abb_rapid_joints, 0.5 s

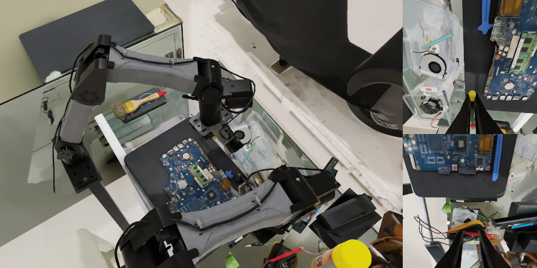R joints -7 98 83 -76 -5 -102, 305 -250 133, -2 10 -99, 100 8 -1, 28. L joints -29 118 102 -70 0 56, 362 33 95, 5 -2 -100, -100 -9 -5, 7. Camera 78 -343 872, 29 43 -85, 84 -55 0
T_ROB_R: MoveAbsJ [-7.3,98.2,83.3,-76.2,-4.7,-101.9], vmax, fine, tool0;
T_ROB_R: g_MoveTo 27.8;
T_ROB_L: MoveAbsJ [-29.0,118.3,101.8,-69.6,0.2,55.8], vmax, fine, tool0;
T_ROB_L: g_MoveTo 7.5;

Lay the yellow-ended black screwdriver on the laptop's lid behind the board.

T_ROB_R: g_MoveTo 27.3;
T_ROB_L: MoveAbsJ [-29.3,124.5,100.7,-65.6,0.6,55.9], vmax, fine, tool0;
T_ROB_L: g_MoveTo 0.0;
